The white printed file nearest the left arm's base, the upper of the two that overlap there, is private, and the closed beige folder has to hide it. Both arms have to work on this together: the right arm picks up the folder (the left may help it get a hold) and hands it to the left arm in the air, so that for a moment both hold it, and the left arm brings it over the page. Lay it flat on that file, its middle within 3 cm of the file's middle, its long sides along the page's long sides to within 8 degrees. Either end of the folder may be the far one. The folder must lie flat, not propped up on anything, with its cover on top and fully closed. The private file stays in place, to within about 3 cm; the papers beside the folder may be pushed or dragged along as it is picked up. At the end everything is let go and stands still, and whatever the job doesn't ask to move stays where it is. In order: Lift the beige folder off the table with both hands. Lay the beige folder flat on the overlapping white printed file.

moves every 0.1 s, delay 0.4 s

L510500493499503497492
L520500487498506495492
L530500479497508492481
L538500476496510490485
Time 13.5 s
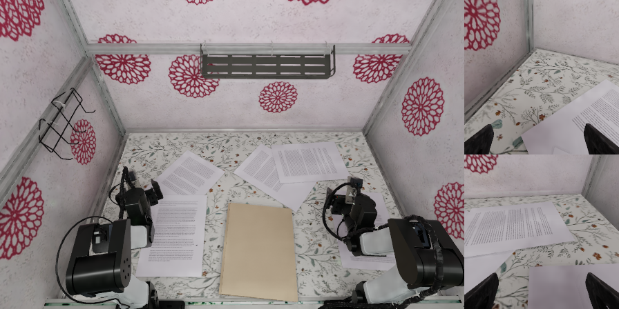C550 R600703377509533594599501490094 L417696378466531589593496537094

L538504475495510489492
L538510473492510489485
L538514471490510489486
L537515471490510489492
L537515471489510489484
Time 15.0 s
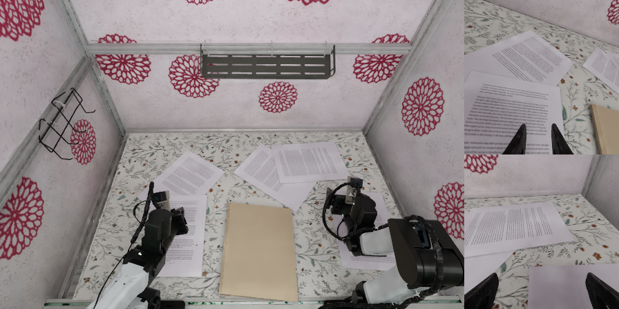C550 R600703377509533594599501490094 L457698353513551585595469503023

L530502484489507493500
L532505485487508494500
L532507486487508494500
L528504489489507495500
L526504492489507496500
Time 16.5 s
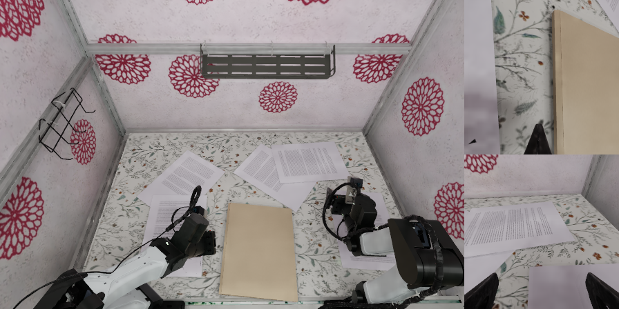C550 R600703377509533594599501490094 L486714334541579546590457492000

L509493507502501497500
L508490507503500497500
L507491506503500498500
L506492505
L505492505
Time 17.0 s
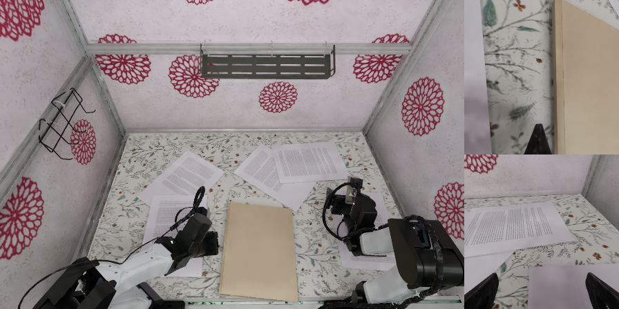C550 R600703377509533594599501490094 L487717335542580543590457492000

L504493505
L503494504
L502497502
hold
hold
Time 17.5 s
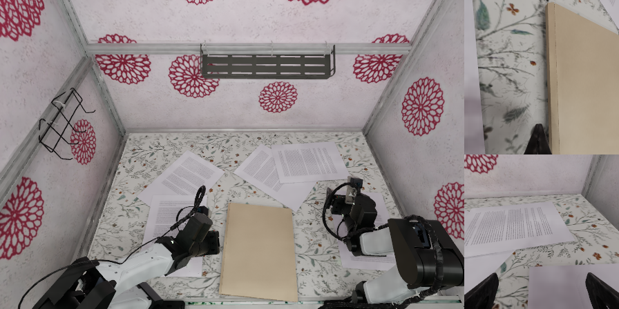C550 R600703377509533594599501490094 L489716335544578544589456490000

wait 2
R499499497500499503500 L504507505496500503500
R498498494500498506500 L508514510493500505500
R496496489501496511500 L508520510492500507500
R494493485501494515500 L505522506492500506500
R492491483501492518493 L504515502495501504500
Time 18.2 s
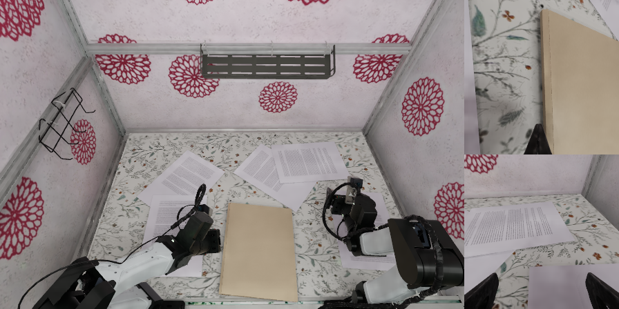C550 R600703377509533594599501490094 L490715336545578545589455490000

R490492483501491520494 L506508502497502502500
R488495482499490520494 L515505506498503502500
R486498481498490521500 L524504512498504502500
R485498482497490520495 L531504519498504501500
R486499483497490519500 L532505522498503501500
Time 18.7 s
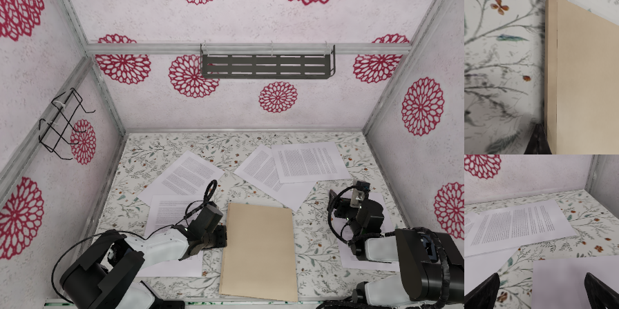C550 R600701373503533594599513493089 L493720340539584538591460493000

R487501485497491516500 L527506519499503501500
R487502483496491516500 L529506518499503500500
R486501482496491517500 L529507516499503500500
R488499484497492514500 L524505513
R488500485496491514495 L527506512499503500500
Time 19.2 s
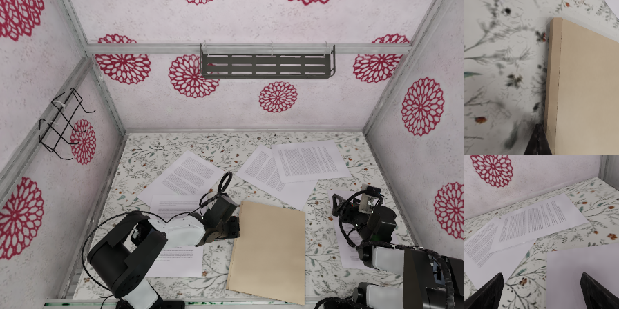C550 R599699367489532594594533500083 L505720349540584537591460490000

R487503484495491514495 L529507512500504500500
R488503484495492514500 L530506514500504500500
R487502482495491515500 L532507512500504500500
R487502480494491516500 L533508512500504499500
R488503482494492514500 L527508507499504500500
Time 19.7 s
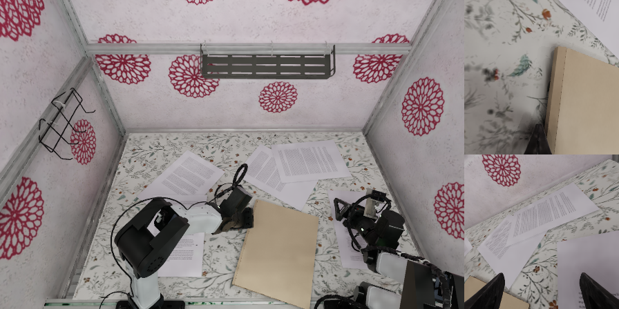C550 R597699362478533592588548504079 L517720357543582537590459486000

R486504480493491515494 L512497502499502499500
R485505478492490517494 L496489495498499499500
R485505476491489519494 L486477487497494495514
R484504475491489519500 L482465481497490489508
R485502481493490515500 L484471481497491490505
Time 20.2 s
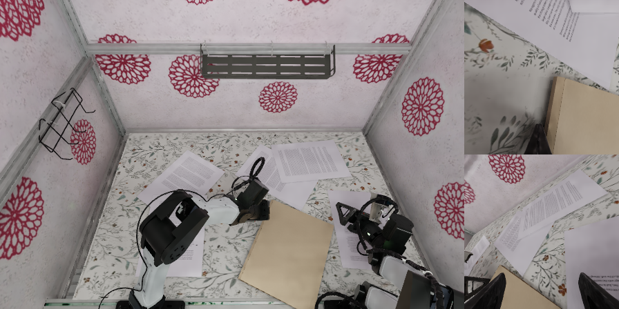C550 R596699357469533589580560506077 L531720364548579538588457481000

R485499482494490514500 L483476476497490489508
R486497482494489514500 L483483471496489487512
R489495485496490512500 L482490470496490490507
R489494484496490512500 L483486469498490488514
R487497482495490512500 L485484470499488486514
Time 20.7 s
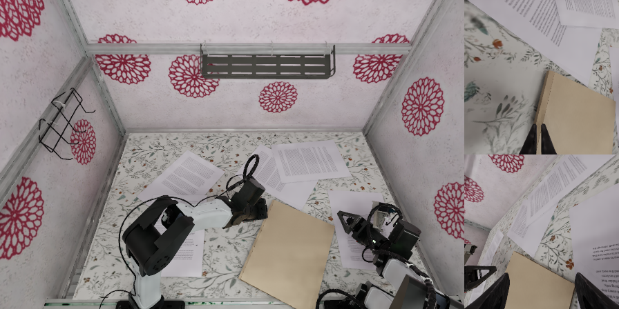C550 R594702350457535583567574503070 L528710361551575541585449488008

R487497483495491512500 L482489469499489487508
R487497482494491513500 L482491467498488487514
R486497481494491514500 L483493467498487486514
R487496481494491514500 L483496466498488487507
R486495480495491514500 L482498465498487486514
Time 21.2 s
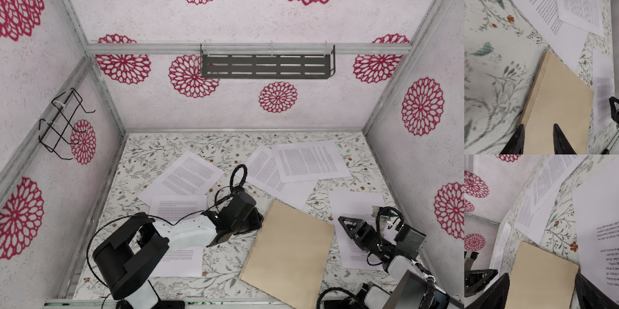C550 R593703345448536578558582501070 L523705348557569544578437499031

R486495479495491514500 L482500466498486485514
R486493480495492514500 L482502468498487486508
R485493479495493515500 L483504468498486485500
R485492479495493515500 L484505472498485484500
R486491480495494514500 L485506476498486485500
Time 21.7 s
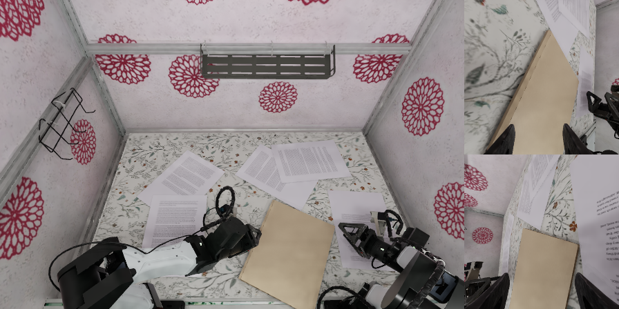C550 R591705340440539570549587495070 L518702332563561548566425508054

R487490482495495513500 L486507483498486486500
R489490484495496511500 L488505489498486486500
R490492485493497511500 L489505492499487488500
R491493486493497510500 L489507495499489490500
R491493487493497509500 L489507498499490492500
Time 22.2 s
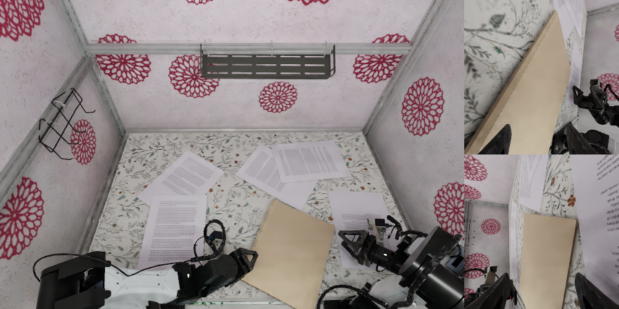C550 R589707334430537561540591491070 L515705316568552552552416516058

R492493490494498509500 L489507501500492494500
R492492490494498509500 L490507501500493495500
R492493490494499509500 L491509500500493495500
R493493489493499509500 L491510498500493495500
R492493489493499510500 L491510498500494495500
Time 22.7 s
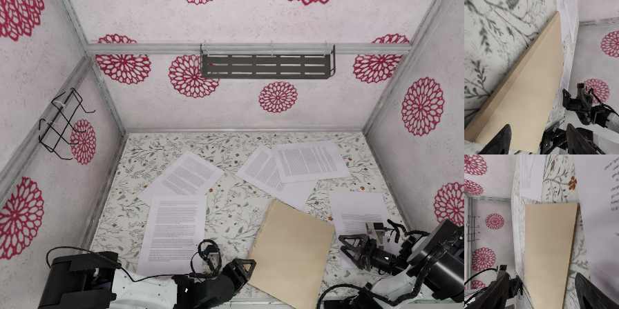C550 R588708330426536557536593488070 L515706310570544557538410522058

R492492491493499510500 L490506501500494496500
R493490493495499509500 L490504504501495497500
R494489495496500508500 L490503505501496499500
R494489496496500508500 L489506505501497501500
R493489496495501508500 L488508504501497502500
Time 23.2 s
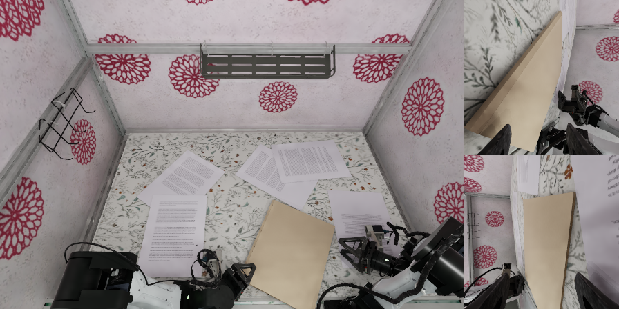C550 R587709328424536554534593485070 L515708308570540559531408525058

R493489496495501508500 L488508504501498503500
R494490496496501508500 L490507503501498503500
R495491497496501507500 L494504502
R496493498497501506500 L497502501
R497495499498501504500 L498502501
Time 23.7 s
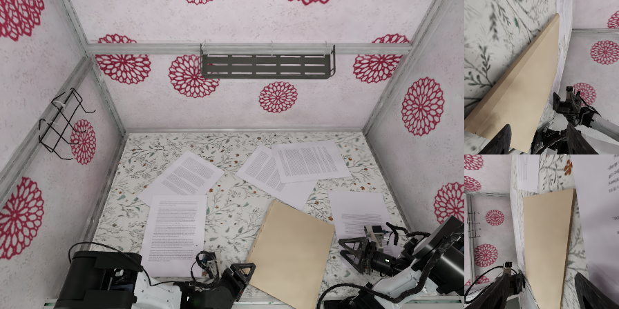C550 R587709327423536553534593485070 L515707309570538560527407526058

R498496499
R499498500
hold
hold
hold
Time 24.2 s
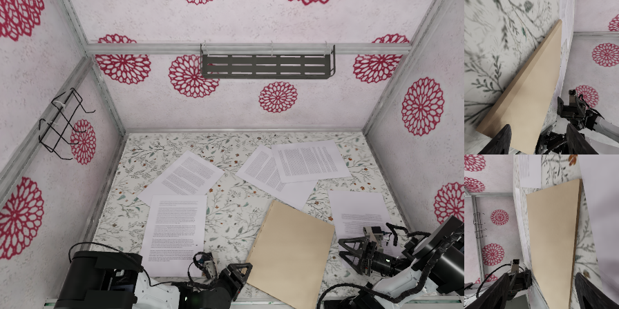C550 R586707326421534551529594481070 L513708309569538562528408526058

R497502500501502500500 L502501491500502500500
R494505499501503500500 L504501482500503501500
R494506498 L504500484
R496507499501503498500 L503505488500503500500
R498507501502502497500 L503506492500503500500
R497506500502502498500 L504507490500504499500
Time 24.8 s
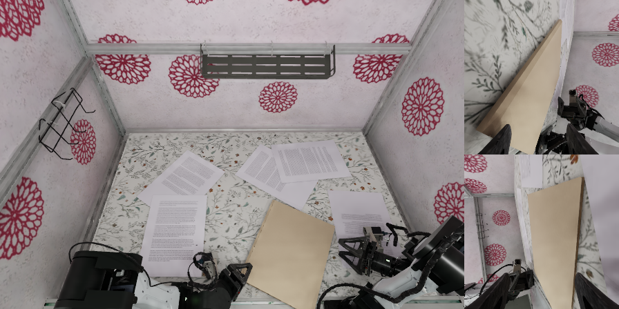C550 R585706326421533552527594480070 L513708308569538561529408525058

R498506500501502498500 L505505489500505498500
R498506500 L506502490499505497500
R498505501 L506500492499504497500
R497506500501502498500 L506498496499503497500
R496507500501503498500 L507499498500503498500
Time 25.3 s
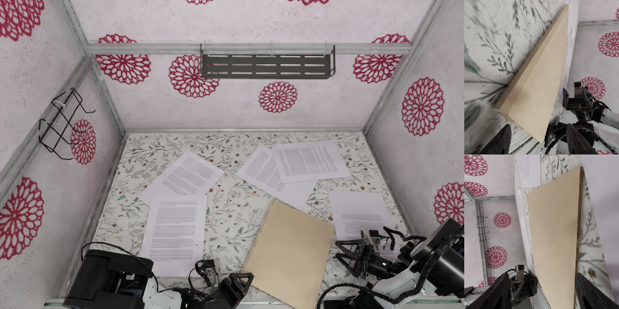C550 R583708325422532554525595480070 L513712303572540557533408523058

R494508499501503498500 L507501501
R497506500502502498500 L506500499500503499500
R499505502502501497500 L505499499499503499500
R501504502 L505497497499503499500
R500503501 L504498497
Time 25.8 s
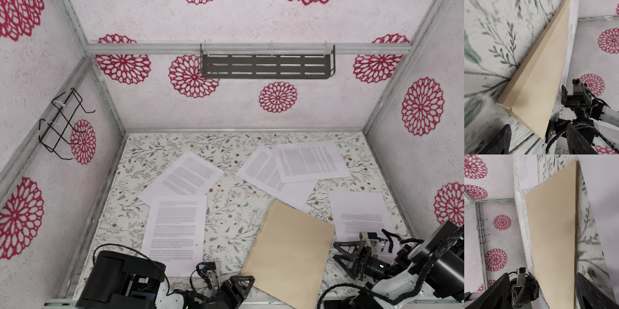C550 R582709324424532556524595478070 L514713301573539556532408523058

R500503501 L504498497
R499503501 L504498497
R499502501 L503499498
L502499499
hold
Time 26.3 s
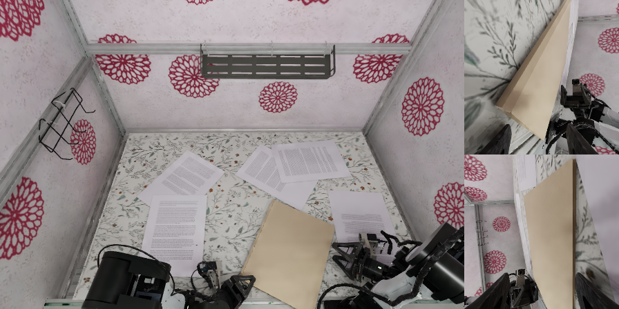C550 R581710324425533558525594478070 L515713302574539555531408523058

hold
hold
hold
hold
hold
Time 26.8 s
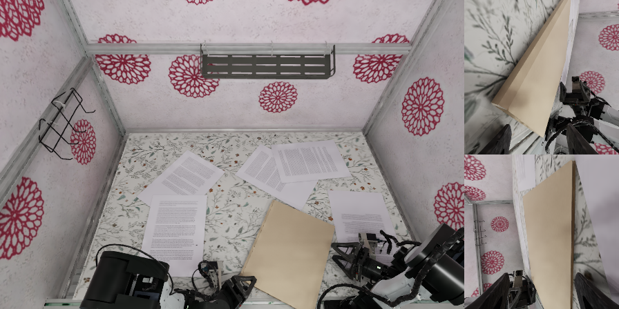C550 R581711324426534558527594479070 L516713301575539553531408523058

hold
L505501503500499500500
L508502505500498501500
L508502504
L507502504500498500500
L504503505500498500500
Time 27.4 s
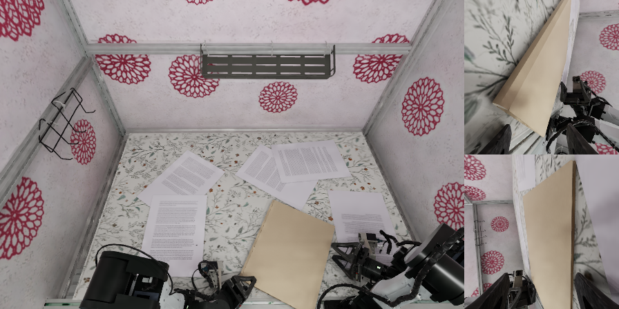C550 R581711324426534558527594479070 L515713301575539553532408522058

L503503506500497501500
L505500507500497499500
L505501507500497500500
L504502509500496500500
L504501506
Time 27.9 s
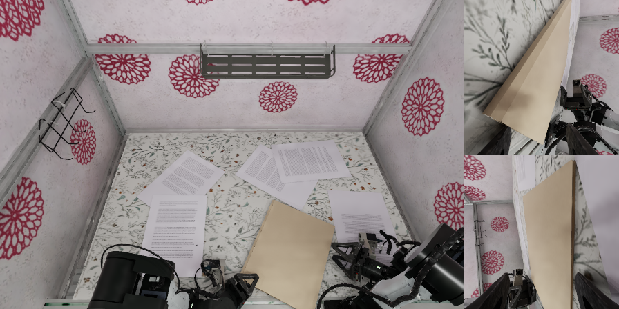C550 R581711324426534558526594479070 L517713303573539556532408523058

L502501503
L501501501
hold
hold
hold
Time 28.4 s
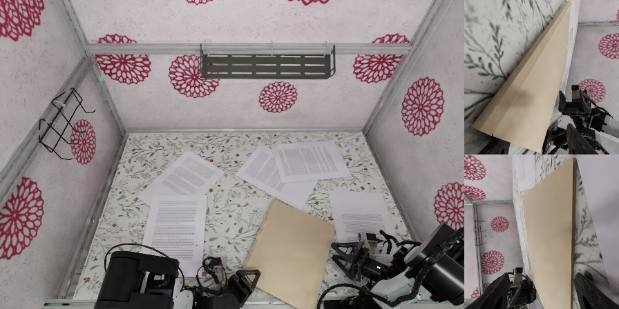C550 R581711324426534558526594479070 L519713306571539558531408524058

hold
hold
hold
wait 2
R501500501 L499495502500499498500
R501500502 L499489503500499496500
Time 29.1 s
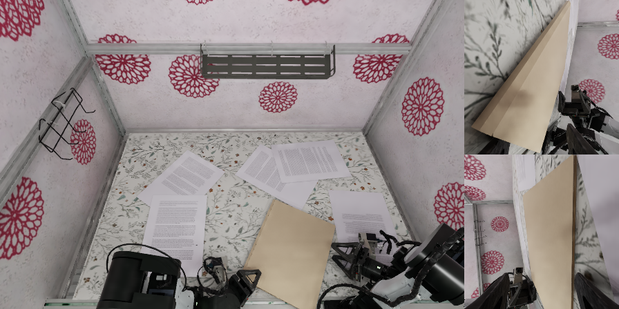C550 R581711324426534558526594479070 L519713306571539559530408524058

R501500503 L498474504500499490500
R502500504 L498459505500498484500
R503500504 L497463504500499485500
R501501506 L496463506500498485500
R499501508 L495464508500497485500
R498501508 L495461508500497484500
R494502513 L496471506500498488500
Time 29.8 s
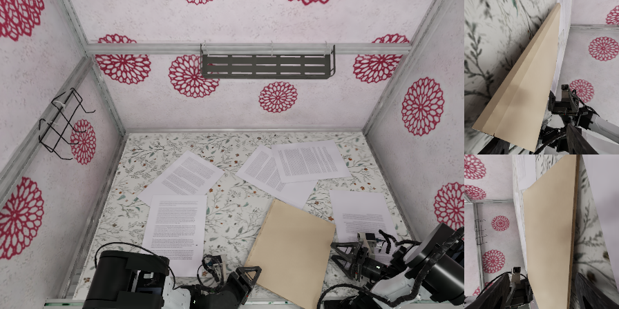C550 R581710324425533557526594479070 L520706307574532559521406525058

R490502518 L496484503500499493500
R488502521501503500500 L497494502500500497500
R492500526501505501500 L497496501
R501495525501507503481 L497510498500501503500
R507489523503507502481 L498525494500502509500
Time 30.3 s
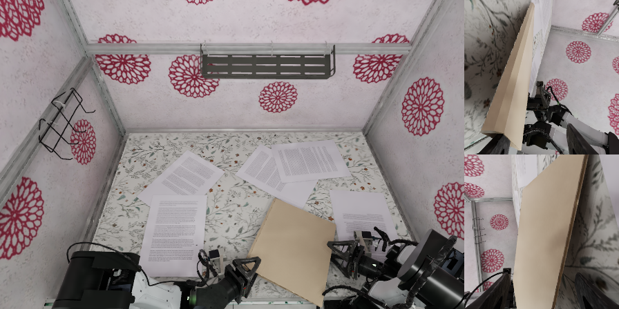C550 R577711325424534555528594479070 L520694309576520561505403526058

R511489519503506500490 L498528493500503510500
R509489514505504499481 L499534493500503512500
R508489511506502498482 L501535494500503513500
R508489511507502497490 L502532494500502512500
R507487510508501497481 L499519489500504507500
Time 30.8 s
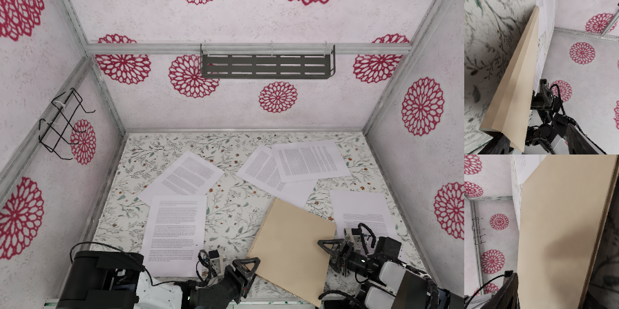C550 R571711329424533555525594478052 L519699309575525562511404526058

R507485511509501497481 L497506484500507502500
R507485510509501498474 L489501480500508502500
R507485511508500498483 L480499480500508502500
R507488510505501498492 L475489486500506501500
R508495508501503497494 L472486495500503502500
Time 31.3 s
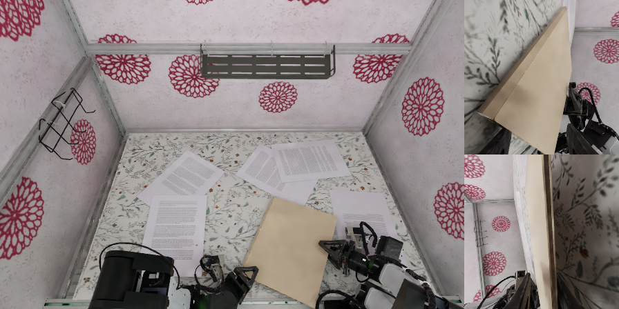C550 R572710329425533557525594478021 L518712307571537560528407525058

R508488508501503497494 L470490500499501506500
R508482508500503497494 L469501501497500511500
R506466510500502498494 L457506506494500518500
R504453511501500500494 L448503509490500522500
R497449515500498504494 L445494516488500520500
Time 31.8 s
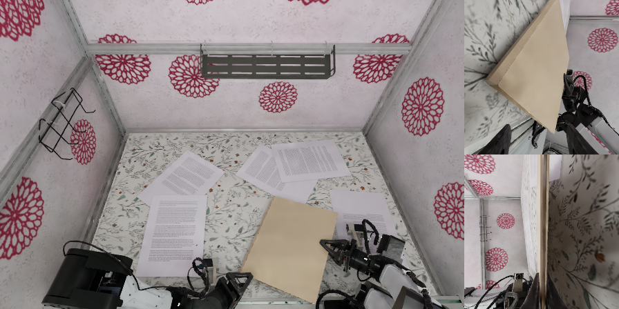C550 R571706330423528558525596486006 L512703301578532554523406523058

R489452516498495507494 L445493518487502521500
R483463519496494509494 L451505516488505522500
R483466526498496508494 L463510508488510520500
R484466534501497507494 L477506502489515513500
R485466540504499506494 L487494503492516506500
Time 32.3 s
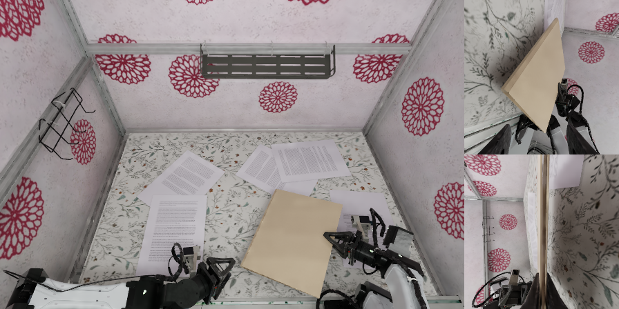C550 R571694332423529557526596486006 L498690309574535557519407532058

R482466546505499506494 L495485507495517500500
R480464550508499505494 L500479512497518497500
R487463544512501503494 L507480505500517495500
R486461547514501504494 L509477510503517493500
R482459549515500505494 L509475516506515491500
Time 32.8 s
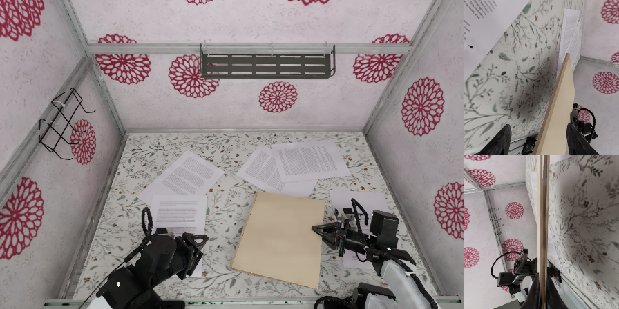C550 R561690335414527542516595472006 L480690322559555558530417547058

R479462548513499505494 L504473525506510491500
R477463549513499506494 L505470531508509489500
R476462551514499507494 L507468534511509488500
R475463552514498508494 L505467537512508487500
R475465551513498508494 L505468541513507486500
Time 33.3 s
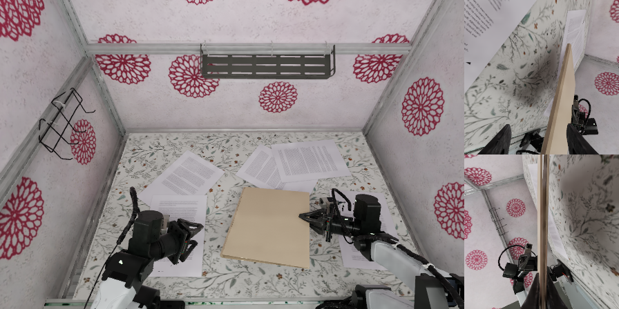C550 R552689345409525534512592463006 L476688330563558551531420552058

R476465550513498509494 L506468543514507484500
R477465547513497509494 L507468542515507484500
R482467539513498508494 L508469533514506486500
R487467532513498508494 L508469528513505487500
R489467526514497508494 L508467524514505487500
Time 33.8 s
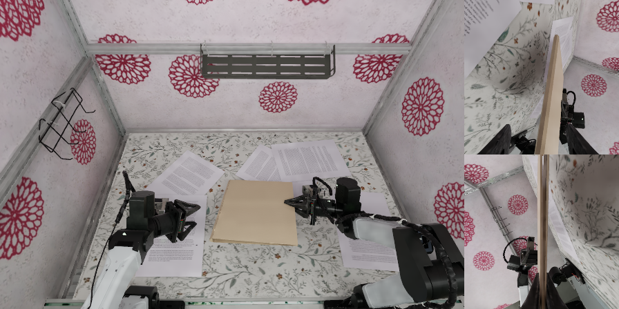C550 R542689357406522526509590458006 L474685345570550551522417551058

R490469524513497507494 L507472523512505488500
R491470521513497507494 L507476519510505489500
R492470519514498506494 L506477514509505490500
R493471518514498506494 L506478511509504492500
R494471517514498505494 L505479510508504493500
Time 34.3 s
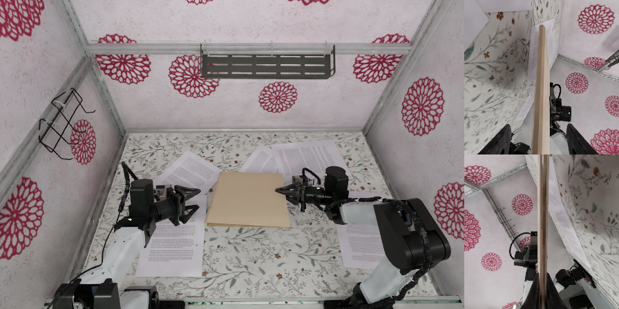C550 R537688367404517523505589455006 L474683357575537554511412546058

R494472517514498505494 L505482509507504493500
R494472517514498505494 L505484508507505493500
R494474516514499505494 L505484507507505494500
R495474515514499505494 L505485504506504495500
R497474513514500504494 L504485500506504496500
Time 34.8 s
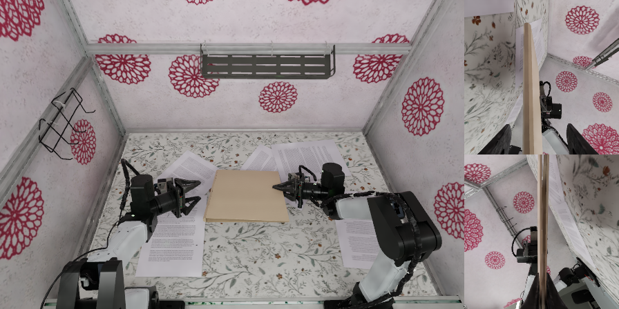C550 R535687369403515520504588453006 L475681363578529556503409542058

R497473513515500504494 L504486499505504497500
R498473513515500504494 L504489497504505498500
R498473513515500504494 L504491497503505498500
R498475512515501504494 L503492497503504499500
R499481508512501503494 L503493499502503499500
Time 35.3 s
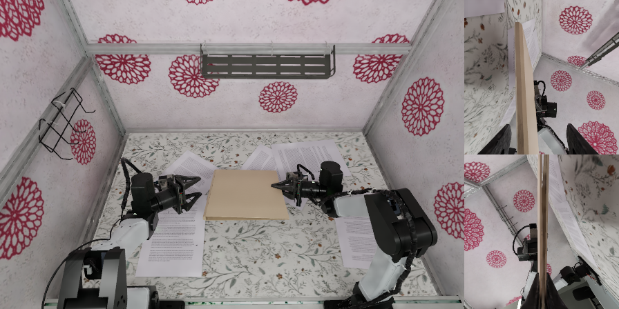C550 R534688370403514518504588452006 L475679366579524557499408539058

R500488505509501502494 L501494500
R500492504507501501494 L501495501
R500494503505501501494 L500498501
R500496502503501500494
R500498502
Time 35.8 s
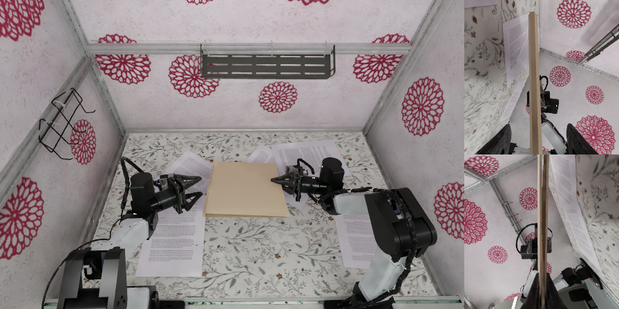C550 R533682373402510518501591459006 L476677365581521554499407537058

hold
hold
hold
hold
L509503506
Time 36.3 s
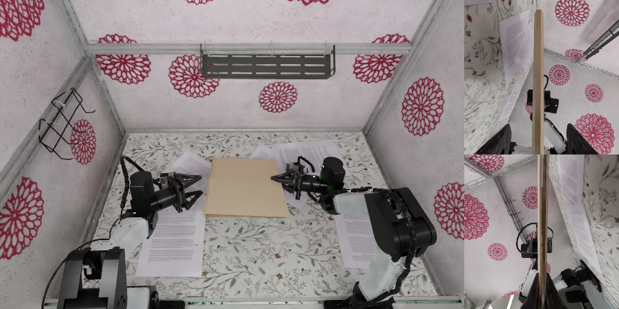C550 R533681373402508519500593464006 L476676365582520554499407536058

L519505512499500500500
L527507518498500500489
L530507520498500499489
L523503519500498499479
L517501517501497499485
L509499512502496500460
L504498509502496500466
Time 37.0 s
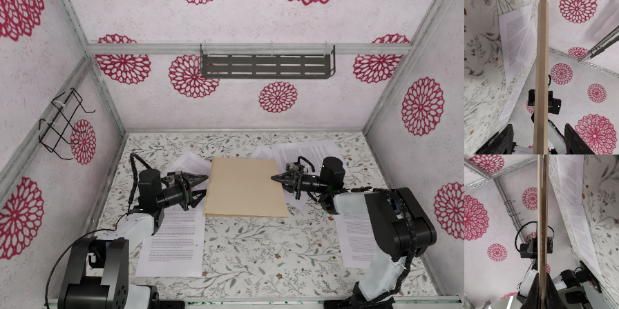C550 R533681374402508519501593464006 L482679368584522550500408539051

L500498506502497500485
L501498505501497500485
L501498505500497500485
L501498505
L501498505
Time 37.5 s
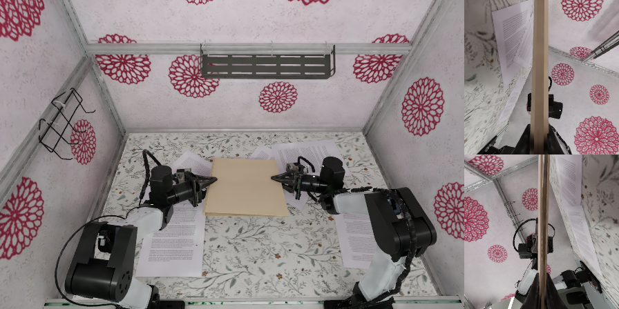C550 R533681374402509520501593463006 L488680371584522550501408539016

L501498505
L500498504
R500499498501499500524 L499498503
R501499498501499500524 L499498503
R515498495500500498540 L489498499503500502490
R532498493499502496526 L480497493507503504490
R544500491497503494516 L473497487509505507490
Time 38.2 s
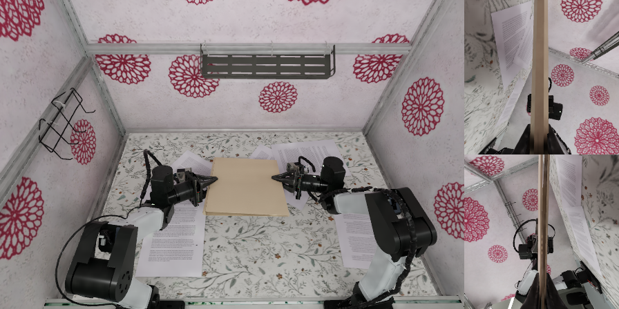C550 R533681374402509520500593463006 L488680372583522551501408539016

R537508492494503495500 L480495485508506506490
R527516491490503494500 L479495477509508507490
R521520491488503493500 L475498472509510508490
R522516491488504491500 L466501468509510509490
R520512494490504493500 L476503471507510507490
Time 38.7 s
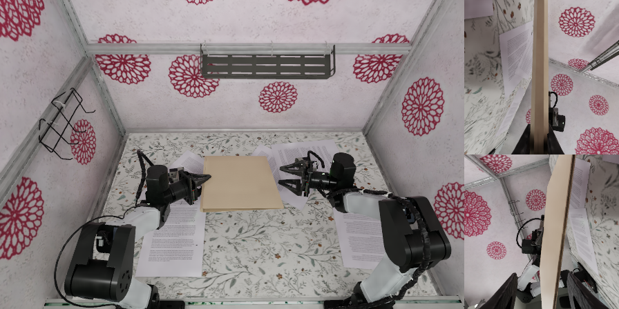C550 R541674373403509523502596471054 L481681375577525558501407538016

R517512496490504493500 L480505467506512507490
R513517496489505493500 L479506465506513507490
R512517497489505494500 L480504466506513506490
R511514498490506493500 L477500467508512506490
R510512499490507493500 L480497466509514505490
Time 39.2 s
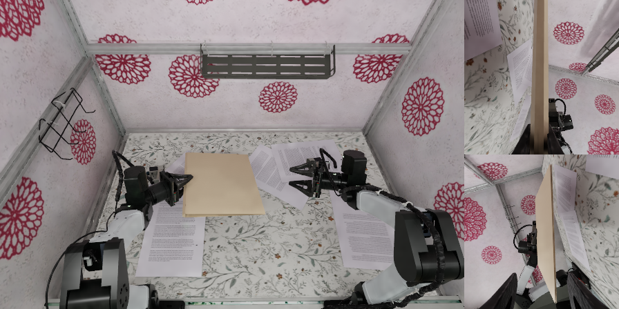C550 R547674371405517526509595469054 L467679373573528562511405529016

R508512500491507493500 L479496465509514504490
R506513500491506494500 L481496464509513503490
R504514500491505495500 L486498464508514502490
R502513501492504497500 L489500464507514500490
R501512499493503498500 L490501465506513498490
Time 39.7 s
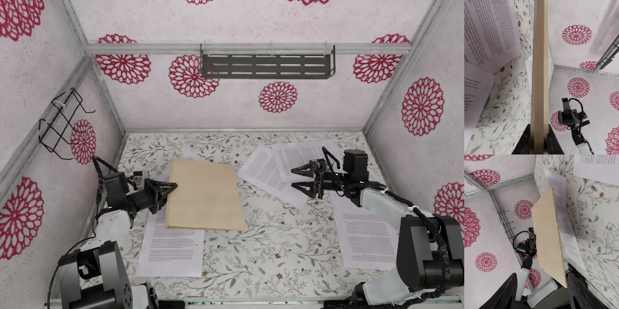C550 R549675371408525528515593465054 L453682367570535562524406525016

R503511499493502499500 L492498466507512497490
R504510499493502499500 L502494471507510494490
R504510499493502500500 L505491474508510493490
R504510499493502500500 L506490477508508493490
R504509500494502500500 L502490480507506492490
